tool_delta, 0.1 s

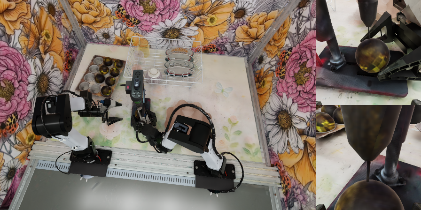R -76 852 382, -43 25 87, 89 -1 45, 83. L -181 820 381, 95 30 13, 14 0 -99, 81. Camera 895, 2 89 46, 100 -2 0

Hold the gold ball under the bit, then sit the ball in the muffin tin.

R502501493500500505501 L500496503501502501501
